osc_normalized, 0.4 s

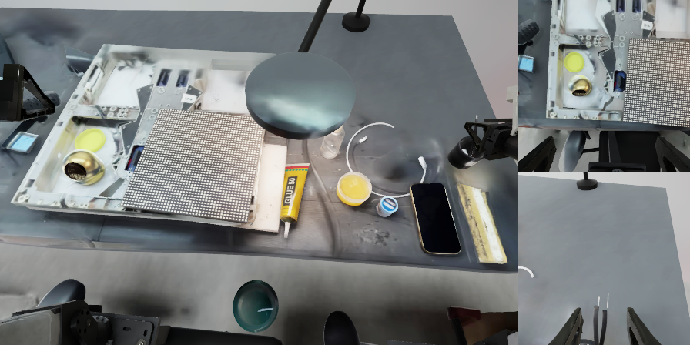R 471 -432 77, 85 24 -47, 27 -96 -1, 43. L 271 362 303, 45 2 -89, 3 -100 -1, 93. Camera 49 9 566, 48 6 -87, 8 -100 -3

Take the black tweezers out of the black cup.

[0.000, 0.001, 0.002, 0.006, 0.010, -0.015, 1.00, 0.000, 0.000, 0.000, 0.000, 0.000, 0.000, -1.00]
